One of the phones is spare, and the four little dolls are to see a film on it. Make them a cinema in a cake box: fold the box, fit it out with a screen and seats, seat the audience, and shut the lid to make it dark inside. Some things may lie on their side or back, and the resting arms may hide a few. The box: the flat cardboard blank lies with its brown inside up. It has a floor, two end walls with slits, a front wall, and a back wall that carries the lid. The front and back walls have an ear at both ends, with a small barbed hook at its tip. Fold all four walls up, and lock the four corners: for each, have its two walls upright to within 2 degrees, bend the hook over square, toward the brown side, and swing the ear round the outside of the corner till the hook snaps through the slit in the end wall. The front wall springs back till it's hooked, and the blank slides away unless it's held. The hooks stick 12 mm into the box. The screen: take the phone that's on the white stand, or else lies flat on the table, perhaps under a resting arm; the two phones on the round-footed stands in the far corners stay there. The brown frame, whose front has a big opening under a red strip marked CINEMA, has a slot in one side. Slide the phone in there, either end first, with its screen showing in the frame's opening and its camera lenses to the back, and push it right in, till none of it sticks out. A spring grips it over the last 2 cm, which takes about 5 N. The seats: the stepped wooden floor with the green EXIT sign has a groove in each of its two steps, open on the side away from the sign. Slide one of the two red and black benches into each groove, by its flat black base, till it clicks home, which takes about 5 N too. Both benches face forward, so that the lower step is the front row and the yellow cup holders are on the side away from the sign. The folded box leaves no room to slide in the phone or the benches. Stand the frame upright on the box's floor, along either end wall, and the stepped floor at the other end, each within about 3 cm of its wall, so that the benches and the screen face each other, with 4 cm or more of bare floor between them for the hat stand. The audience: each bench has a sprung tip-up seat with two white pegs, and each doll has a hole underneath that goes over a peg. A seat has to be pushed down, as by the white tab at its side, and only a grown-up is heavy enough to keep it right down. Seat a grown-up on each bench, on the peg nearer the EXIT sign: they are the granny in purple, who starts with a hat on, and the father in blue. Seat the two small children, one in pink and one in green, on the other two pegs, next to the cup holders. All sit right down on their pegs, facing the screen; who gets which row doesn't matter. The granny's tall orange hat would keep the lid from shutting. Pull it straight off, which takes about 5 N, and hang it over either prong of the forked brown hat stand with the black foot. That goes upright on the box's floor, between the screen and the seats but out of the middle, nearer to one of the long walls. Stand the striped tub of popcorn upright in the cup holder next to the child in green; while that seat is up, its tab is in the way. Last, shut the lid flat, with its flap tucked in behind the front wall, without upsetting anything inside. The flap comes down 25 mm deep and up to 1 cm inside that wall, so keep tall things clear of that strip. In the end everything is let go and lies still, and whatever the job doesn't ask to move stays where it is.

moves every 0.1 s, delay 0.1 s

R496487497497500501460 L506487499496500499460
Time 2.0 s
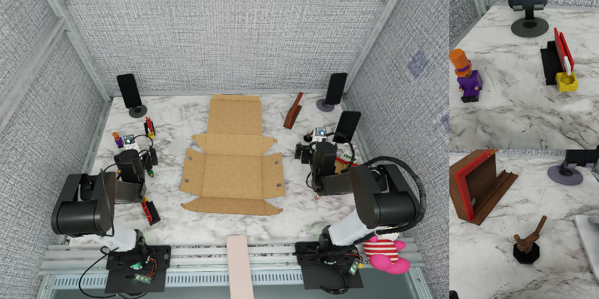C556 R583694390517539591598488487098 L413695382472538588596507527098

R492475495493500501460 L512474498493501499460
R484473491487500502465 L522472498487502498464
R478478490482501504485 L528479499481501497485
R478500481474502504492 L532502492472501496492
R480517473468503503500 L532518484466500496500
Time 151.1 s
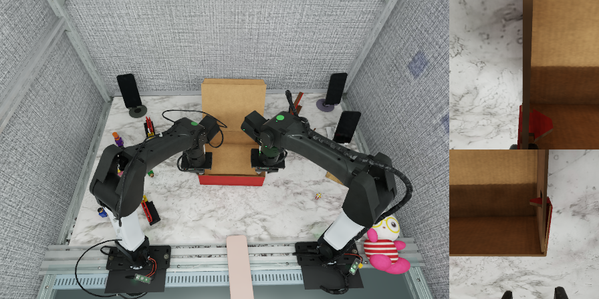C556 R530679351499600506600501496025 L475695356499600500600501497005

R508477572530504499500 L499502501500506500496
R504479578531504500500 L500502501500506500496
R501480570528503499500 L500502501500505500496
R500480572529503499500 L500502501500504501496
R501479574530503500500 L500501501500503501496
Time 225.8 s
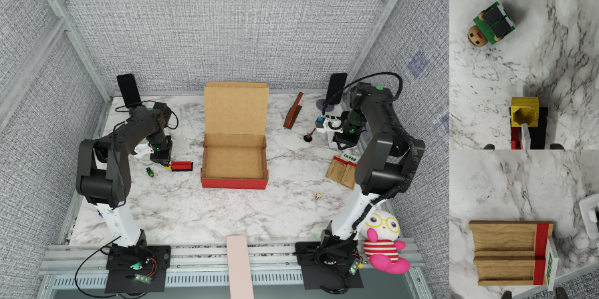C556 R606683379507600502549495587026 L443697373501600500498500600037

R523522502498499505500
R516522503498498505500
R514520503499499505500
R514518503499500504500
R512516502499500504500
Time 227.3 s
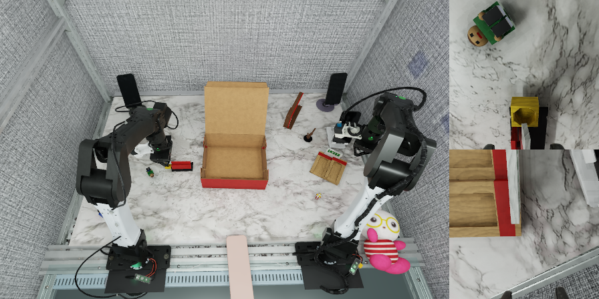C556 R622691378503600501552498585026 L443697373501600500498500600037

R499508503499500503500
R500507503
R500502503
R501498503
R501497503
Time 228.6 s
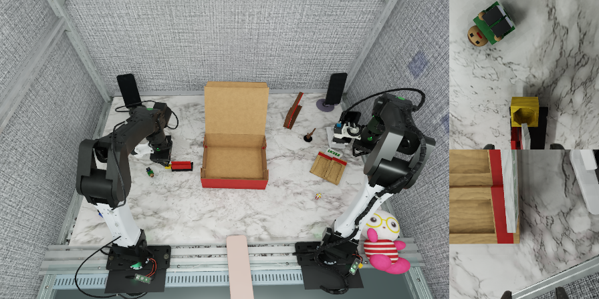C556 R622693379500600500552500585026 L443697373501600500498500600037

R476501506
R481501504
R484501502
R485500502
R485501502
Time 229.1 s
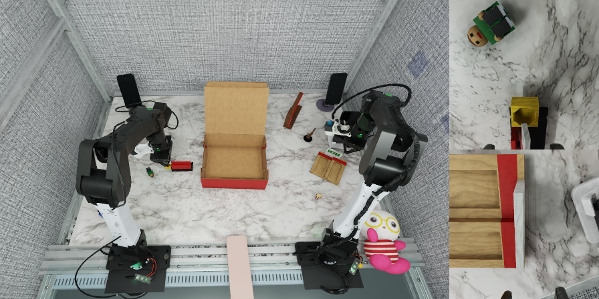C556 R614693382500600500551500586026 L443697373501600500498500600037

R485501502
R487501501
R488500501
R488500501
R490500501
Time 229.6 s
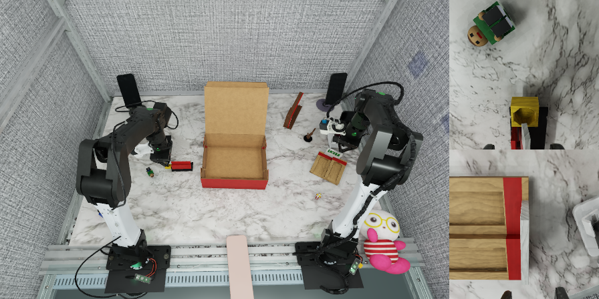C556 R610693384500600500551500586026 L443697373501600500498500600037

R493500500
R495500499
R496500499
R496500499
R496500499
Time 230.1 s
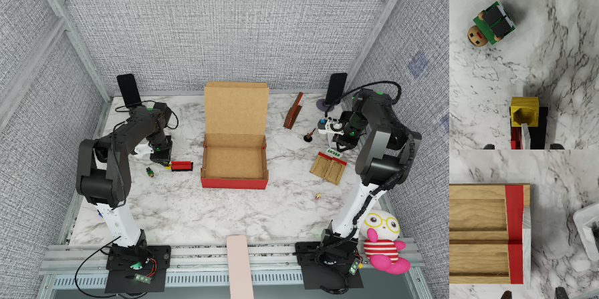C556 R609693384500600500552500586026 L443697373501600500498500600037

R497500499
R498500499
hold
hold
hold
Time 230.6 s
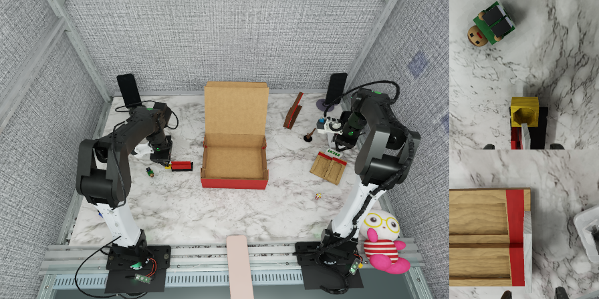C556 R608693384500600500552500585026 L443697373501600500498500600037

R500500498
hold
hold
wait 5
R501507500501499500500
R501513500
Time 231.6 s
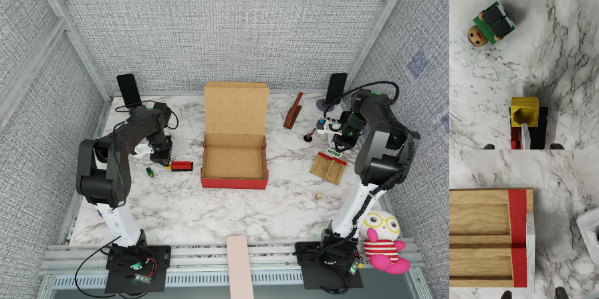C556 R608694384500600500553500585026 L443697373501600500498500600037

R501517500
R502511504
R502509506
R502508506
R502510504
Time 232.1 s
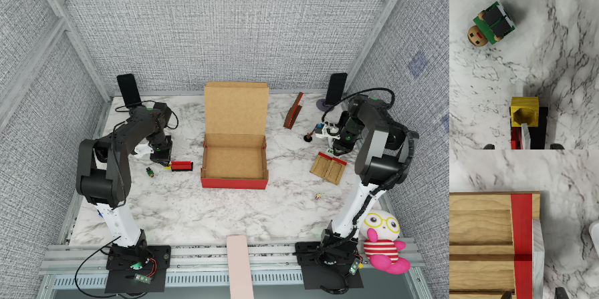C556 R608699383500600499553501585026 L443697373501600500498500600037

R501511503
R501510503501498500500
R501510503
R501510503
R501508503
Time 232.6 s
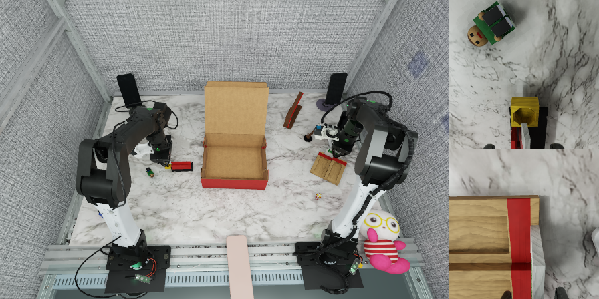C556 R608702383500600501552499585026 L443697373501600500498500600037

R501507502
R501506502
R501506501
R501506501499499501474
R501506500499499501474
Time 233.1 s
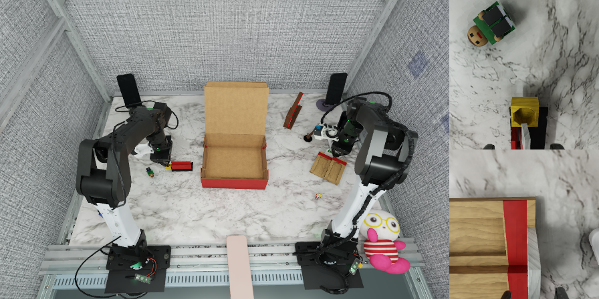C556 R608702383501600502552498585018 L443697373501600500498500600037

R500506500499499501490
R500506500499499501495
R500506500499499501495
R501507500499499501495
R500506500
R500506500
R499506500
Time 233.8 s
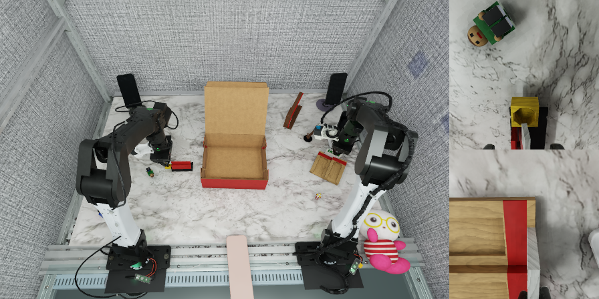C556 R608702384500600502551499586006 L443697373501600500498500600037

R499506499
R500506499
R500506499
R500506499
R500506499
R500506499
R500506499
R500506499
R500506499
R500506499
R498489496498501500495
R497472494498503500495
R489457480499511500495
R482443466500519500495
R477443457501522500495
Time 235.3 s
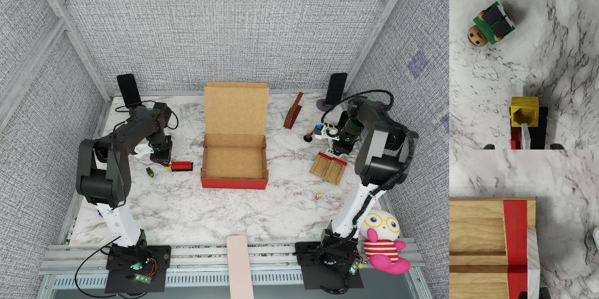C556 R606699382499600499554501584006 L443697373501600500498500600037

R477447452501523500495
R479460452500523500495
R482474451498524501495
R482481451499524501495
R483483451500523500495
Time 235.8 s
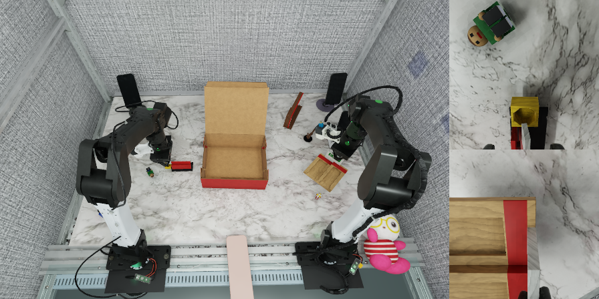C556 R598685366500600500571500570006 L443697373501600500498500600037

R488484466501518500495
R488486467502518500495
R488489464501519500495
R485492455501520500495
R488489467502517500495
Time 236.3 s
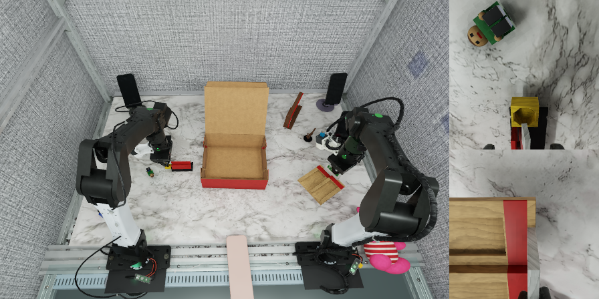C556 R592684351499600499584501555006 L443697373501600500498500600037

R482489472502520500495
R474492474501523500495
R476494477501521500495
R478502476501523500495
R479511477502525500495
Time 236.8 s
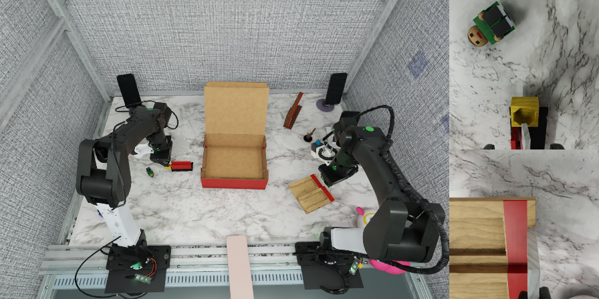C556 R582683341500600500593500537006 L443697373501600500498500600037

R479516478502524500495
R481517479503524500495
R485516484505524500495
R488515485506522500495
R490512488506520500495
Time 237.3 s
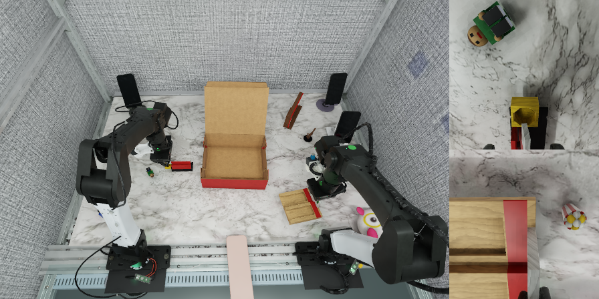C556 R574694329501600496598500518006 L443697373501600500498500600037

R493506495506516501495
R495505501506513501495
R497506503505510501495
R497507503505507501495
R497504504505506501495
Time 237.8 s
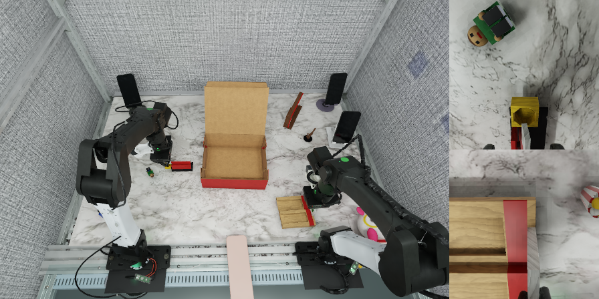C556 R572699326501600497600500507006 L443697373501600500498500600037

R497503505505505501495
R498503506505504501495
R499504506505504501495
R499504505504504501495
R499501505504503500495
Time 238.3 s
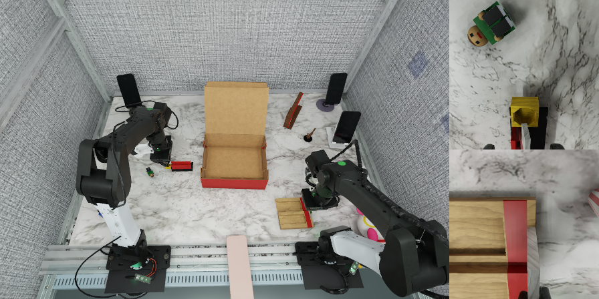C556 R571702326500600498600500506006 L443697373501600500498500600037

R499501504503503500495
R499501504503503500495
R499501504503503500495
R499501504503503500495
R499501504503503500495
R499501503503503500495
R500501503503503500495
R500500503502503500495
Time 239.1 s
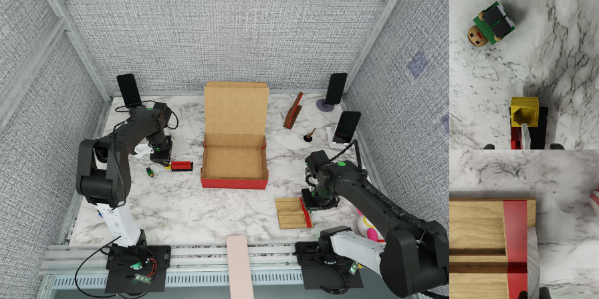C556 R571702326500600498600500505006 L443697373501600500498500600037

R500500503502502501495
R500500503502502500495
R500500503
R500500503
R500500503
R500500503
